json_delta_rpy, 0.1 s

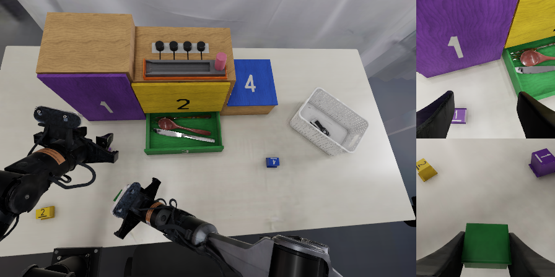R 175 173 65, 31 73 -61, 83 -52 -20, 36. L 319 205 209, 62 -18 -76, -28 -96 0, 57. Camera 150 -6 707, 29 -10 -95, -5 -99 9

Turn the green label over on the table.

{"right": {"position": {"x": 5.1, "y": -11.6, "z": 4.6}, "rotation": {"roll": -0.2, "pitch": 6.0, "yaw": -5.1}, "grip": 0.00}, "left": {"grip": 0.56}}
